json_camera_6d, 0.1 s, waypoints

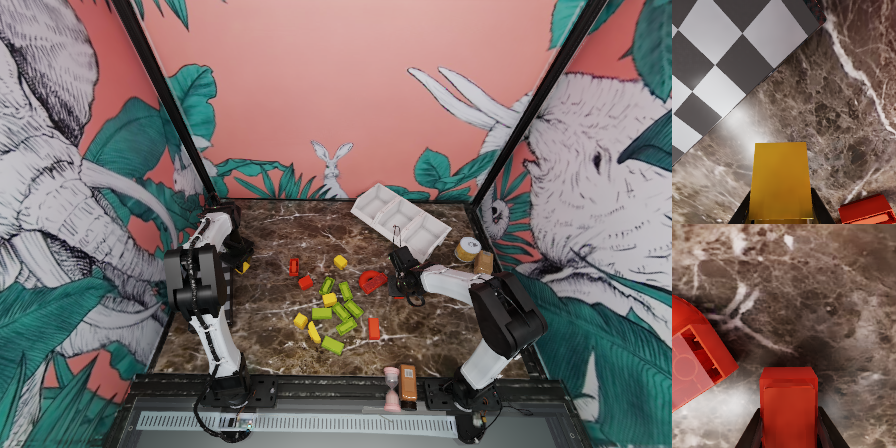R 217 226 950, -2 35 94, 100 0 2, 31. L -313 142 921, 0 67 74, 46 -66 59, 31. Camera 894, 1 -63 -77
{"right": {"position": [0.217, 0.226, 0.950], "rotation": [-0.011, -0.936, 0.351, 1.000, -0.003, 0.023], "gripper": 0.031}, "left": {"position": [-0.313, 0.142, 0.921], "rotation": [-0.888, -0.343, 0.307, 0.460, -0.660, 0.594], "gripper": 0.031}}

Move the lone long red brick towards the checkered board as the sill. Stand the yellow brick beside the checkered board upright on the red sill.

{"right": {"position": [0.221, 0.225, 0.953], "rotation": [0.010, -0.939, 0.345, 1.000, 0.010, -0.002], "gripper": 0.000}, "left": {"position": [-0.310, 0.141, 0.908], "rotation": [-0.856, -0.272, 0.439, 0.494, -0.676, 0.546], "gripper": 0.000}}
